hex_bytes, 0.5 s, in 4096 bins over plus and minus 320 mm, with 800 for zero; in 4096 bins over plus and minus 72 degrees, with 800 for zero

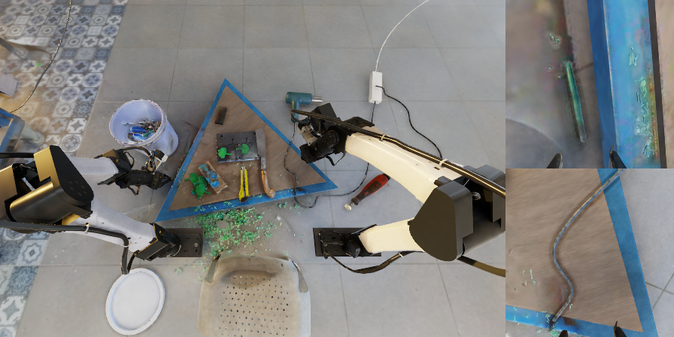R 206 616 254, -10 98 15, 92 3 40, 27. L -373 739 199, 36 90 23, 88 -24 -41, 28. Camera 799, 0 95 31, 100 0 0

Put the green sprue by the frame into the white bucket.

7F880A7FE8077FE804B1A7FD8018088068027FFB32
